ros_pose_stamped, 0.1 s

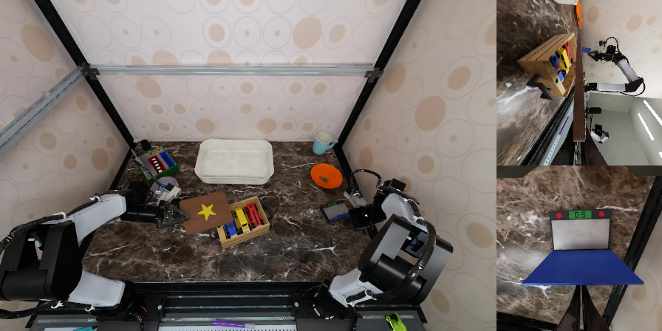R 261 -463 78, 24 7 -97, 25 -97 -1, 3. L 238 148 157, 1 -96 -27, -9 -27 96, 5. Camera -58 -53 795, 64 -2 -77, -1 -100 1
right_pose: {position: {x: 0.2608, y: -0.4632, z: 0.0779}, orientation: {x: -0.984, y: -0.124, z: -0.123, w: 0.022}}
right_gripper: {position: 0.0035}
left_pose: {position: {x: 0.2385, y: 0.1478, z: 0.1573}, orientation: {x: 0.797, y: -0.032, z: 0.029, w: 0.603}}
left_gripper: {position: 0.0049}

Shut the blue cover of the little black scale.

right_pose: {position: {x: 0.2613, y: -0.4629, z: 0.0814}, orientation: {x: -0.984, y: -0.125, z: -0.126, w: 0.018}}
left_pose: {position: {x: 0.2290, y: 0.1430, z: 0.1522}, orientation: {x: 0.792, y: -0.017, z: 0.003, w: 0.610}}
left_gripper: {position: 0.0000}
